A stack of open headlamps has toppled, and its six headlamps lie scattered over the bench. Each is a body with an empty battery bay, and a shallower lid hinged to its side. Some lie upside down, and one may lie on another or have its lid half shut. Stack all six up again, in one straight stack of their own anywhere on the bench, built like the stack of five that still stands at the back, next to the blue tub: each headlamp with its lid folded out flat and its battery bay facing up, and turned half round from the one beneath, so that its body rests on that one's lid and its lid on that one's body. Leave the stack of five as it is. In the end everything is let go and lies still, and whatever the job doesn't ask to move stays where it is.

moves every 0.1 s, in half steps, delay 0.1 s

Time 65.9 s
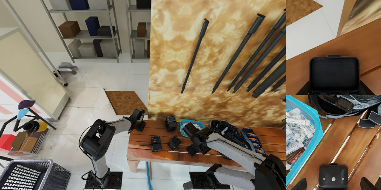C548 R591697317545586523549497413074 L494713359522588542589500454062

L517418482504490499490
L526400466508484497490
L539400440508474497490
L541406421506466498490
L536428418502460499490
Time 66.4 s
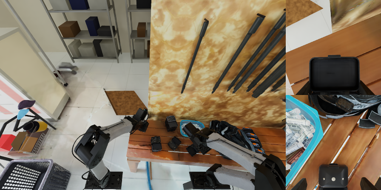C548 R591697317545586523549497413074 L501700352520587544591501458061

L527446423502458499490
L517458433502456499490
L514468434504458499490
L518468435506458498490
L522470435508458497490
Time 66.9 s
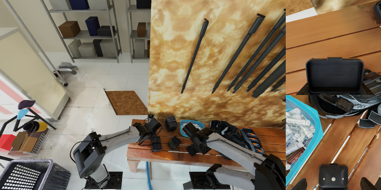C548 R591697317545586523549497413074 L511694334511588546596502474061

L510474461508466497490
L508480461506466500490
L508488455504466505490
L516488446504466505490
L513488451504472505490
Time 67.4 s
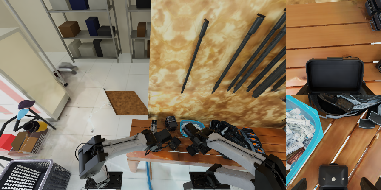C548 R591697317545586523549497413074 L518690323505587549599500489061

L500488464504472505490
L491488473504474507490
L492488477506476506490
L494488477506482506490
L494488481506484506490
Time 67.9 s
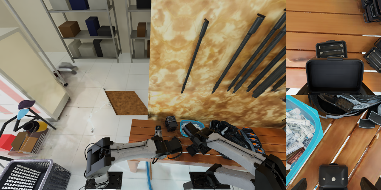C548 R591697317545586523549497413074 L523689314501587550600498501061

L490488489504486507490
L486490496504488507490
L486492496504490507490
L488492496505492509490
L493492492505492509490
